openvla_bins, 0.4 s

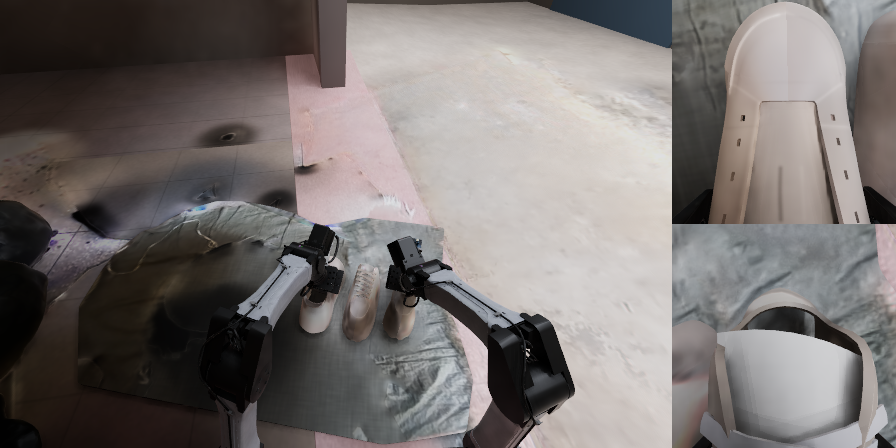R 207 168 859, 15 21 97, 96 20 -19, 70. L -43 169 864, 9 38 92, 96 20 -18, 85. Camera 856, 0 -69 -72

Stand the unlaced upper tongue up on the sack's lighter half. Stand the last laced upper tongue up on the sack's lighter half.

128 129 129 128 128 128 177 128 129 129 128 128 128 216
